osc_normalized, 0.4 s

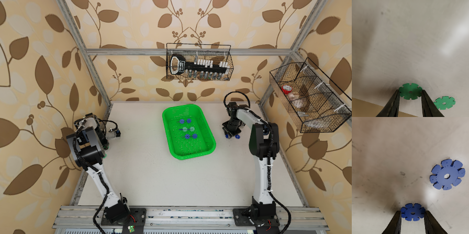R 450 -270 13, -1 0 -100, -87 -49 1, 31. L 367 500 13, -1 0 -100, -88 -47 1, 31. Camera -114 63 882, 64 0 -77, 0 -100 0

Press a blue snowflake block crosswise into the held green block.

[0.000, 0.000, 0.000, 0.000, 0.000, 0.000, 0.53, -0.068, -0.224, 0.149, -0.083, 0.029, 0.124, 0.58]
